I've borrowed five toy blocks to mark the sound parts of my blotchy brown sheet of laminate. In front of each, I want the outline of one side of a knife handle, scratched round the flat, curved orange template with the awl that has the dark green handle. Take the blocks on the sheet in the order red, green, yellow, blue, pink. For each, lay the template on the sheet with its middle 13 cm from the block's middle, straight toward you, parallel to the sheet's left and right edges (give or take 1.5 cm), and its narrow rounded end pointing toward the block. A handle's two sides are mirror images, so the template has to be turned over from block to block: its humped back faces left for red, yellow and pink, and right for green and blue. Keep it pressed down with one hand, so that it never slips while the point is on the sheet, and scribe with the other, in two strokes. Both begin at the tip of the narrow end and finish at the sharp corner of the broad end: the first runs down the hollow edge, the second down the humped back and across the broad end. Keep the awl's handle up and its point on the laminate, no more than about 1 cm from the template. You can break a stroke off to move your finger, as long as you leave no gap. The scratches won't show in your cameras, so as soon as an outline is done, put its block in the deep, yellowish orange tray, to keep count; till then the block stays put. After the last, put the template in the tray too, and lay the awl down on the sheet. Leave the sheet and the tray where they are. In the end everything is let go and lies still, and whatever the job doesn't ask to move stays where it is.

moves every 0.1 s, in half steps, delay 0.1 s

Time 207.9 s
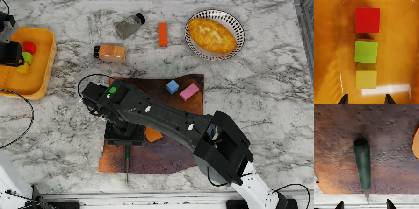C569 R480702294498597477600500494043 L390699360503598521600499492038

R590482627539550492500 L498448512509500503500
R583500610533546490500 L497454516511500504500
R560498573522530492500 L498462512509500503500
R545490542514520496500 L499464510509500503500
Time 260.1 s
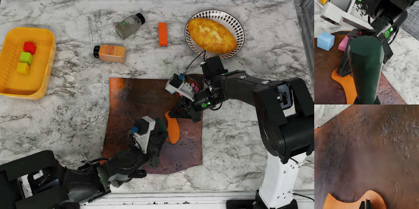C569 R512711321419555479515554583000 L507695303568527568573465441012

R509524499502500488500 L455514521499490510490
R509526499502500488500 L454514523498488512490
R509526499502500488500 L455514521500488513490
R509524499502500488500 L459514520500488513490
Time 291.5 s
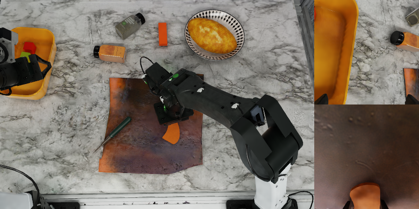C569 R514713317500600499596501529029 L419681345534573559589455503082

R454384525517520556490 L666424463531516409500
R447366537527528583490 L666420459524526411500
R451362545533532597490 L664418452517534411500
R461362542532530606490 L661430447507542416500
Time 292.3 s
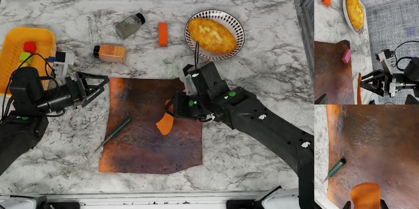C569 R511692319439576521578562507029 L470672328589520540526404489082

R491328514556492603490 L644452436482564454500
R497334503561484594490 L628474446482552466500
R501340496564478587490 L613486458485540476500
R507354492566474573490 L584494471492524487500
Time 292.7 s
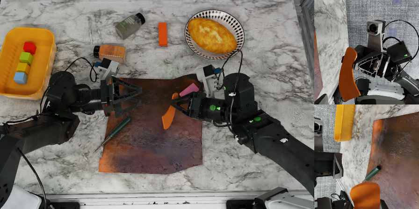C569 R514681319414540532546588514029 L493672319599505509505400502082

R511366487566470562490 L561498482498514493500
R514398490556474548490 L532494492504506495500
R515422492547478537490 L518494498508502496500
R512454502531488521490 L509496499505498497500
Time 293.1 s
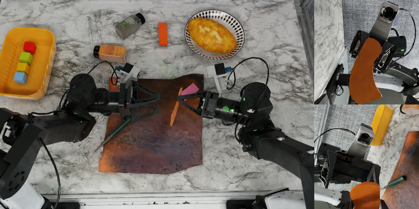C569 R516674319405510529519594530029 L502673315600503498503400506082

R511478512518496510490 L508496501505498497500
R505478510515500505490 L506494500505498497500
R504474508515502505490 L506494502505498497500
R503468505518500504490 L506494502505498497500
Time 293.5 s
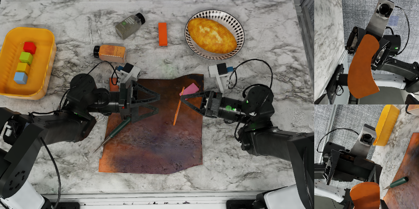C569 R518675320404505527513594531029 L502673315600503498503400506082

R503466505518500504490 L506494502505498497500
R503468505516500503490 L506494502505498497500
R503470505516502503490 L504496501505498497500
R503472505516502503490 L504496499
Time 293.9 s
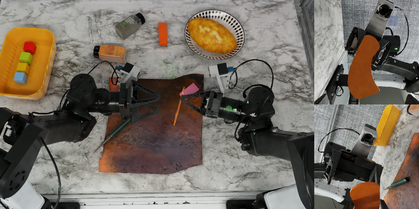C569 R518674320404504527512594533029 L502673315600502498503400505082

R501474504512500502490
R501478504510500501490
R499482504508500501490
R499488502
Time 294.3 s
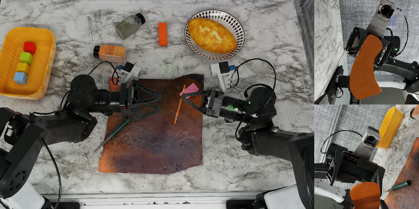C569 R518672321404501527512592536029 L503672315600502499502400503082

R499496502
hold
hold
hold
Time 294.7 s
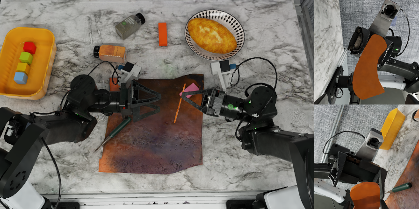C569 R518671321404501527511592538029 L503672315600502499502400503082

hold
hold
L512496508503496499500
L524490516505492497500
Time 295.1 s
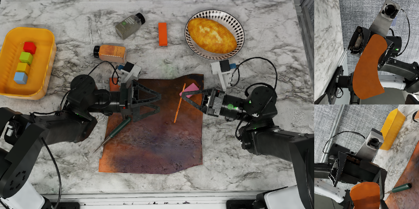C569 R518671321404501527512591539029 L503672315600502499502400503082

L546492513505494497500
L561492508505494497500
L558502496503498499500
L548512489499500502500
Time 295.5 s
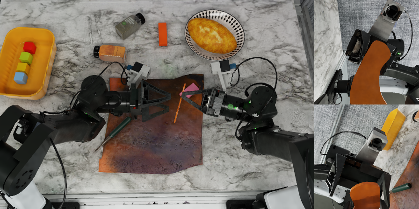C569 R518671321404501527512591539029 L510673315600501500501400503082

L530508491500500500500
L518500496503502499500
L510492501
L505488504
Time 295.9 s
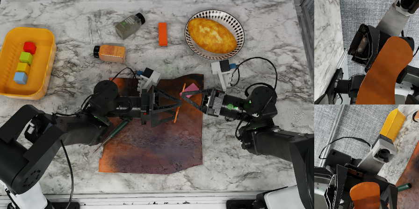C569 R518671321404501527512591539029 L516675312600503498503400504082

L503490505
L503490505
L503490503
L503490503
L501492503
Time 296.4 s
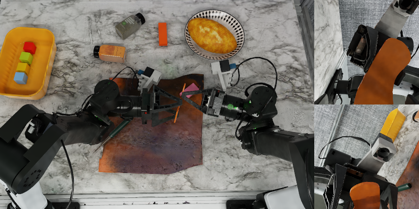C569 R518671321404501527512591539029 L516674313600502498502400503082

L501496503
hold
hold
hold
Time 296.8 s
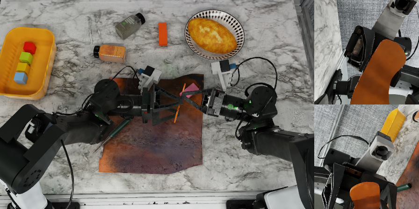C569 R518671321404501527512591539029 L516674313600501498501400502082

hold
hold
L500500500499500502460
L500500500500500500460
L500500500500500500460
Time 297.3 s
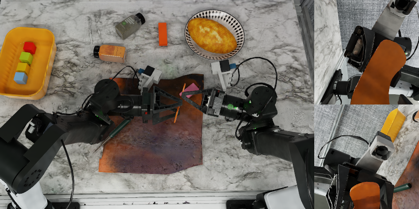C569 R518671321404501527512591539029 L516674313600501498501400502067

R498496499 L499508497497500503460
R498496499 L499508497497500503460
R498496499 L499506497497500503460
R500496500 L499506497
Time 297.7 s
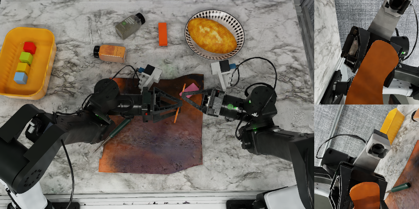C569 R518671321404501527512592538029 L516673313600500498500400501047

L498506499
L498506499
L498506499
L499508497
L499506497
L498506499
L498506499
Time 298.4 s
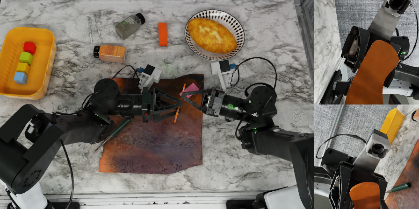C569 R518671321404501527512592538029 L516673313600501498501400501047

L498506499
L498506499
L498506499
L498506499
L499506497
L499506497
R499496497500500500517 L499506497
R499496497500500500517 L498506499
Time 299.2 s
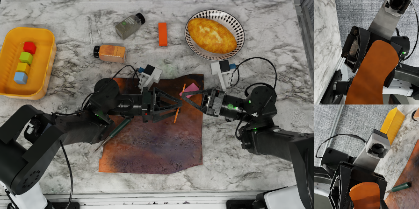C569 R518671321404501527512592538029 L516673313600501498501400501047

R501488490504496501516 L499506497
R506480483508492501500 L501492498
R523492476505492497500 L493488502
R542506470502492494500 L482486504500498500490
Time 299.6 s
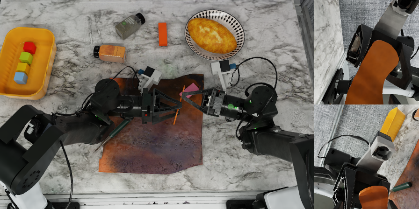C569 R518671321403501526511592538045 L516674312600503497503400502047

R570536473497508484500 L470520513486488516490
R588576477485522474500 L459540526478476528490
R593612474475536456500 L466544527478464546490
R592634472471544442500 L472552522480458561490
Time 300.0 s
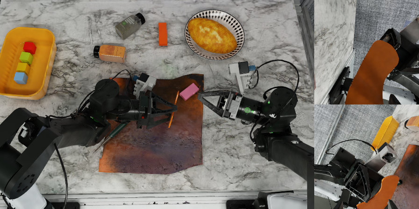C569 R530669319406505534520588542045 L512682313599516502515403516047

R587620466477542425500 L476556502483462575490
R591612463481538413500 L480560489487468584490
R594596464480528403500 L482556484492478592490
R599576463482518395500 L478554484499484599490
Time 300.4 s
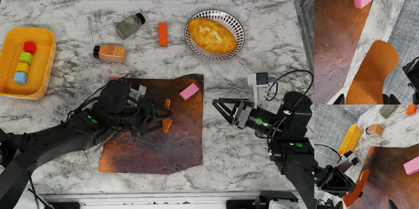C569 R541676318419526553549579536045 L509692311587547512542415532047

R599578462473504392500 L476536490507494599490
R597588455463496391500 L475524492512502601490
R593580455455484394500 L480520497516510602490
R591566457452476397500 L480516497520516604490
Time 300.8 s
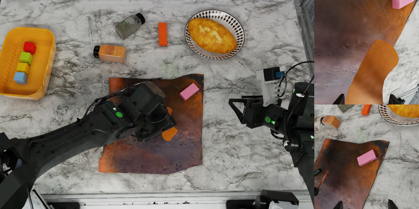C569 R557677320450562561587539531045 L510698306551585513579448532047

R578548467455470409500 L493510502523522596490
R565536471455468420500 L504502508526526591490
R542538474460474444500 L530510516528526568490
R525540477463480465500 L552518522527524551490
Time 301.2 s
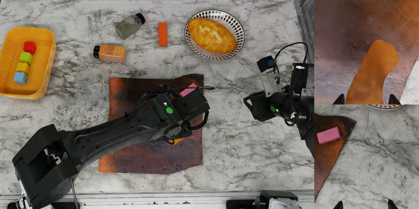C569 R567678322477584549593504537045 L515700305511598517598486516047

R510538476472488484500 L558536523521516526490
R496530480479494495500 L564546530517508506490
R492522478484496499500 L539550523511502497490
R492520478483496501500 L528548522508500494490
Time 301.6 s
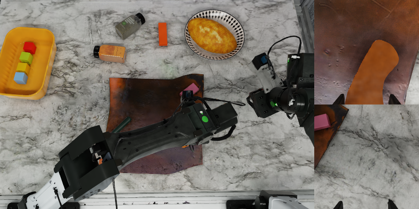C569 R569679323483589543591498541045 L522708304497597523600502505047

R497522478483498501500 L521530520508498494490
R497524478483498501500 L510522514505498497490
R498526476483498501500 L509514516505498497490
R498526476483498501500 L510510514506498496490
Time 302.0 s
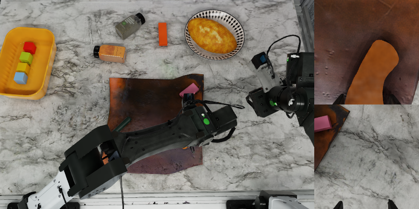C569 R569679324482589543591498542045 L523713305496597523600503504047

R498522476483498501500 L512508515506498496490
R498516480487498500500 L512508515506498496490
R498510487494498500500 L515504518506498494490
R497502495 L515504518506498494490
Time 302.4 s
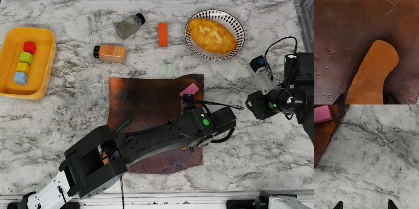C569 R569681321482591537591501542045 L523714304496597522600503504047

L512504515506498496490
L508502513505498497490
L505500510
L503500509
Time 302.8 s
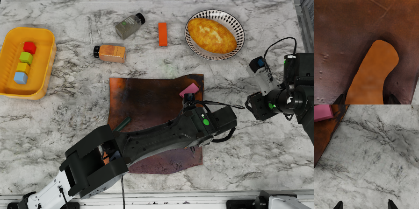C569 R569682321482592536591501542045 L524714305498597524600501504047

L502500507
L501500504
hold
hold
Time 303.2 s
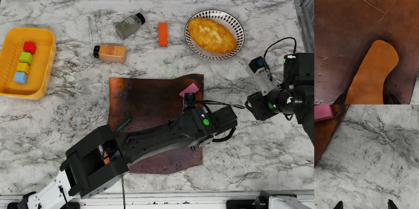C569 R569682321482592536591501542045 L525714306498597525600501504047

hold
hold
R500500500500500500460 L498500499499498502515
R500500500500500500460 L498500499499498502515
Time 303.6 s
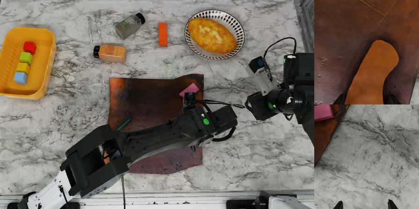C569 R569682321482592536591501542035 L525714306498597525600501504047

R500500500500500500475 L497494497499498502514
L492488493
R499500502501504503500 L487458489497502503500
R498498506501506504500 L485428489497506503500
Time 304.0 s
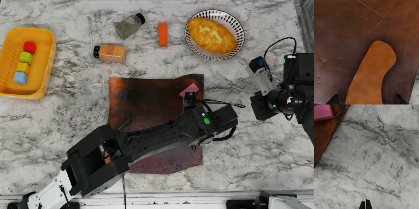C569 R569682321482592536591501542000 L525714307498597525600501505059

R484488505507520517500 L473406485491520508500
R468478506512534527500 L467390480489534509500
R438484496511550548500 L430398476478558516500
R415490490508562564500 L402410471468576519500
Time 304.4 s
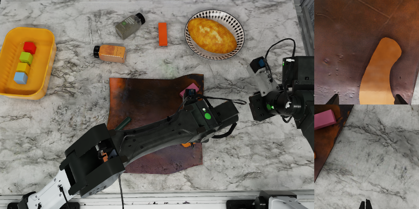C569 R566681320479589540593506535000 L521707306493597522600508497059

R393506479499566580500 L366432472458590520500
R379510476493566590500 L341456470449598521500
R372512472485560594500 L331468469444598517500
R368512471481552595500 L334470467442594510500
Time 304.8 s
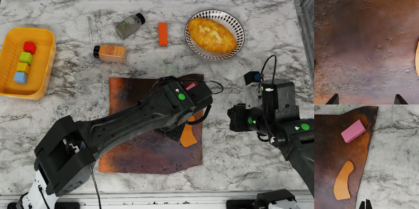C569 R549685312462580546592537511000 L500701307486599507590516460059

R382528467474540578500 L348478468444578502500
R396544463470530564500 L360486470448562499500
R434548463475514536500 L398488476463534496500
R461550464481502513500 L430486483478510497500
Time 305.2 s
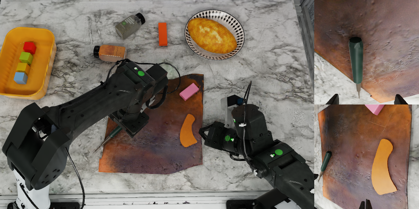C569 R531695301443572540576565491000 L474701307478597487573508432059

R484524486492500506500 L470476482490504492500
R491508501 L492472478494504492500
R497498509 L500472475494504492500
R497498509 L503474473494504492500
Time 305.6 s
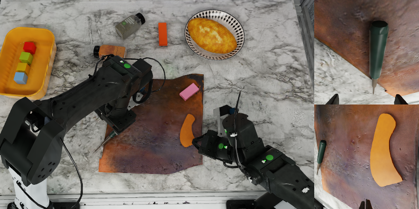C569 R528700297441572535574566488000 L467702308476596482572505431059

R499498510 L503474473496502492500
R499500508 L502474475496502492500
R499500508 L501476477496502494500
R501500504 L503484484
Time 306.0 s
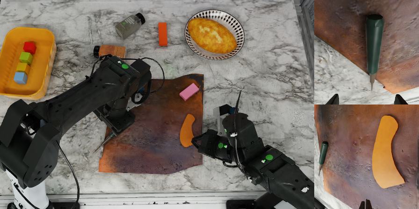C569 R528700297440572536573567488000 L467701307478596482572503430059

L501496490
L501502496
hold
hold
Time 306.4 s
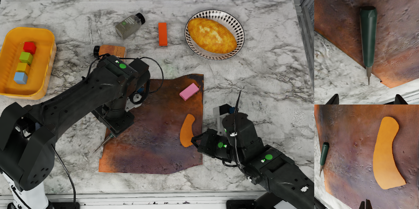C569 R528699298440571536573568487000 L467699305480596480571501430059

hold
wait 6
R495496509506502502500 L508514509505498497480
R489492520509502505500 L515526518508498494480
R482498528513502506500 L518548521511498493487
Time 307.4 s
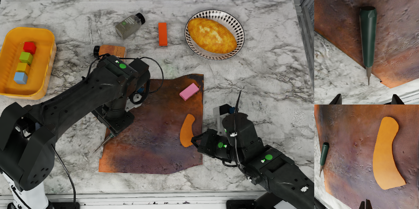C569 R527700298440571537572568487000 L467699305480596481571501430047

R478504533515502507500 L520564522511500493500
R478518528511502506500 L515574513506500496500
R477526526511502506500 L510576508
R482532517506502502500 L504562501502500501500
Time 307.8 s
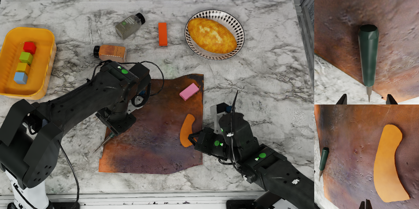C569 R526702301439569539571569489000 L468705306482597483571501430041

R486536510502500501500 L501548496499500502500
R495530503499500497500 L501532498
R501530496495500496500 L497522495499498502500
R506526489494500494500 L497516497
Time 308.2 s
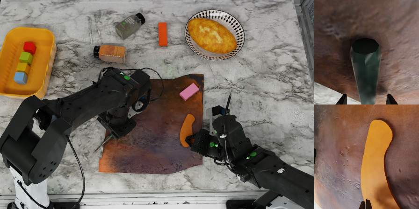C569 R525710301440571537573567487000 L468713305480596481571501430041

R510528484492502493500 L500512500
R511524487492502493500 L500510500
R511524485492502491500 L500510500
R511524485491500490500 L500510500
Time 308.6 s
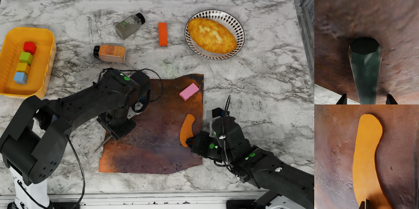C569 R525712300441572536573567486000 L467713305480596481571501430041

R511524485491500490500 L500510500
R511524485490500492500 L500508500
R511524485491500490500 L500508500
R511524485491500490500 L500508500
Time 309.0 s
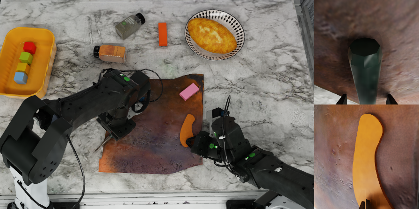C569 R525712300441572536573566486000 L467714305480596481571501430041

R511524485491500490500 L500508500
R511520487492500493500 L500508500
R513522485492500493500 L500508500
R511522485492500493500 L500508500
R513522485492500493500 L500508500
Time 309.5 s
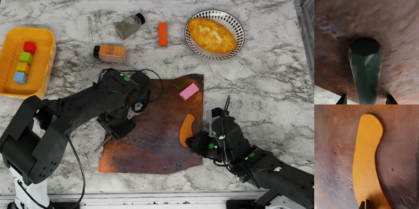C569 R525712300441572536573567486000 L467714305480596481571501430041

R513520485492502493500 L500508500
R513520485492502491500 L500508500
R513520485492500491500 L500508500
R513520485492502493500 L500508500
R513520485492502493500 L500508500
R513520485492500493500 L500508500
R513520485492500493500 L500508500500500500460
R513520485492500493500 L500508500500500500460
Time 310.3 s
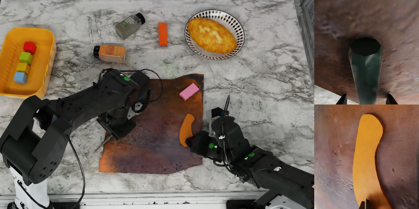C569 R525712300441572536573567486000 L467714305480596481572501430031

R513520485492500493500 L500508500500502500479
R513520485492502493500 L499506502499502502488
R513520485492500493500 L499506502499502502488
R513520485492500493500 L499504502499502502488
R513520485492500493500 L499504502
R513520485492500493500 L500504500
R513520485492500493500 L498498499
R511520485492500493500 L496492499
R511520485492500493500 L499468502502500501490
R513520485492502493500 L503444505504500499490
R513520485492502493500 L524418523518496489490
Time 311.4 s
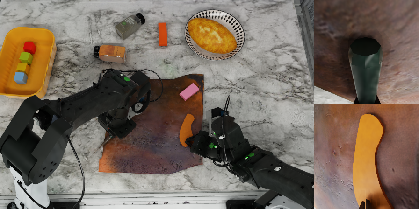C569 R525712300441572536573567486000 L468714304481596480572500431012

R513520485492502493500 L545396541534494480490
R513520485492500493500 L582380563558490460490
R513520485492502493500 L607374578577488446490
R513520485492500493500 L631366586589486429490
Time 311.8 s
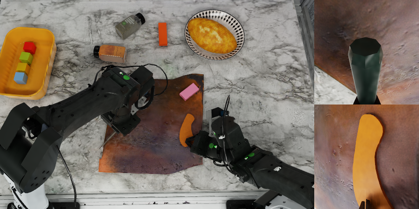C569 R525712300441572536573567486000 L474705308489599494574504433012

R513520485492500493500 L643364588594486420490
R513520485492500493500 L645360582592486413490
R513520485492500493500 L647350583591488406490
R513520485492502493500 L642334579589488397490
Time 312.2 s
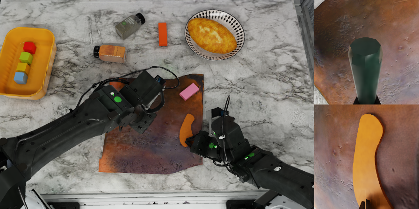C569 R525712300441572536573567486000 L492693315521593531578503438012

R511520485492500493500 L640316574589490391490
R513520485492502493500 L631318567585492385490
R513520485492502493500 L628320558582494380490
R513520485492502493500 L611336546574496381490
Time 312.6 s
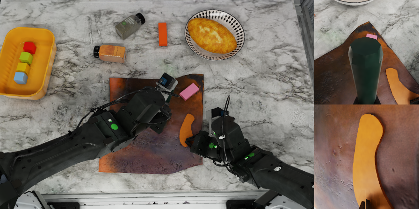C569 R525712300441572536573567486000 L509685321552563558579491439012

R513520485492500493500 L600352536569498382490
R513520485492500493500 L581408523553500404490
R513520485492500493500 L565450513541502423490
R513520485492502493500 L544476502527502452490
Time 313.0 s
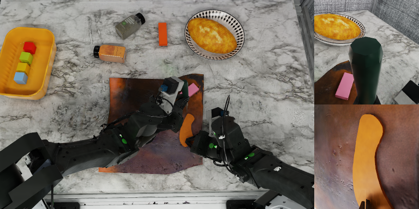C569 R525712300441572536573567486000 L523685324568529567573475436012

R513520485492500493500 L524482498517502474490
R513520485492502493500 L510458495515502482490
R513520485492500493500 L504454495513500487490
R513520485492500493500 L503456497510500489490
